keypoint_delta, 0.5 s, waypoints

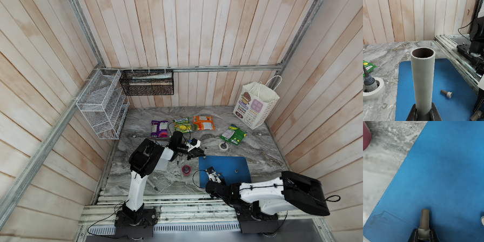R 153 889 279, -25 77 58, 91 -2 41, 13. L 115 792 413, 97 10 -23, -23 -2 -97, 13. Camera 905, -1 76 64, 100 2 0

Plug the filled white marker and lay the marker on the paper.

R508445503511513484488519469 L500521501504499512498499487
